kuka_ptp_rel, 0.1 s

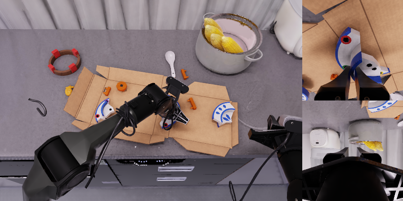R joints -14 33 -31 6 26 -7, 230 -347 201, 90 -20 -40, 22 98 0, 17. L joints -49 121 -102 3 53 -11, 345 -83 59, 33 -27 -91, 64 77 0, 7. Camera -8 -2 711, 52 -2 -85, -3 -100 0

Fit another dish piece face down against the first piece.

R: GRIP(15.8)
L: GRIP(0.0)
